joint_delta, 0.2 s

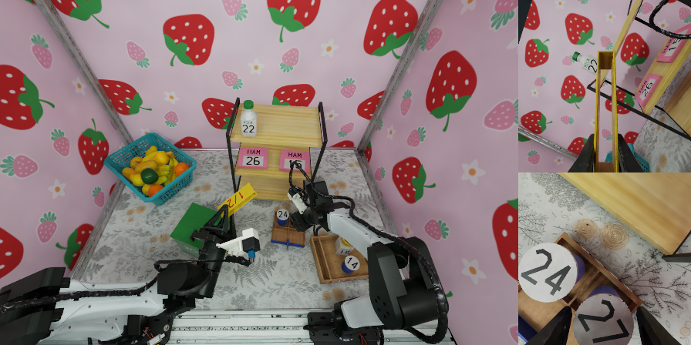R joints 11 88 47 -23 -9 -18, 332 -209 53, 41 25 -88, 52 -85 0, 59. L joints -74 78 32 67 -58 85, 227 23 297, 95 -25 18, 6 -43 -90, 17. Camera -52 -59 791, 63 0 -77, -1 -100 0

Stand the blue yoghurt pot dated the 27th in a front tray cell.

R500500500500500500460 L500500500500500500483
